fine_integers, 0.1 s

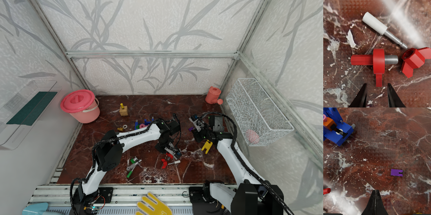R 310 -251 127, 55 39 -74, 58 -81 1, 0. L 220 -87 41, -13 -14 -98, -75 67 0, 27. Camera -53 -57 797, 64 0 -77, 0 -100 0
31015,-25068,12725,-26133,-8393,-10186,0,22046,-8675,4074,12096,-27035,1178,2653

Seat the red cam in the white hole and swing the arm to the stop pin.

30996,-25086,12733,-26133,-8393,-10186,0,21917,-8597,2385,12287,-26997,1081,2628
